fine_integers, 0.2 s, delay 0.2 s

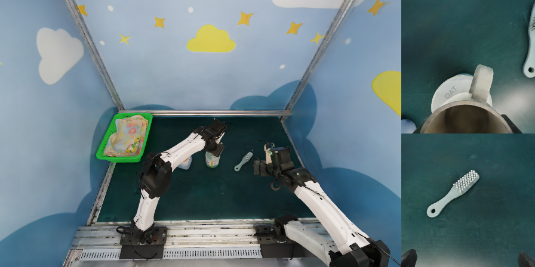R 269 -262 167, 63 1 -77, 2 -100 0, 93. L 380 -27 141, 35 -26 -90, -58 -81 1, 60. Camera -117 63 877, 64 -2 -77, -1 -100 1
26918,-26242,16674,-29557,-236,-10544,9339,37969,-2689,14129,27885,-8893,6361,5965

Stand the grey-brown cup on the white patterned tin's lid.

26916,-26222,16677,-29538,-241,-10555,9440,37934,-2258,11987,28311,-8925,5865,1893
